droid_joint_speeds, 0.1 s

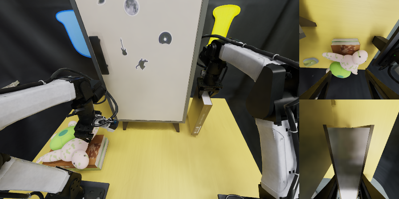R joints 14 128 126 -85 -2 14, 426 -194 276, 4 6 -100, 1 -100 -5, 37. L joints -10 78 58 -73 -10 76, 207 307 247, -2 20 -98, -100 -8 0, 74. Camera -82 -2 702, 74 12 -66, 10 -99 -6

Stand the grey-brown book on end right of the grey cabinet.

[0.00, -0.06, -0.18, 0.13, 0.01, -0.01, 0.66, 0.00, 0.00, 0.00, 0.00, 0.00, 0.00, 0.18]
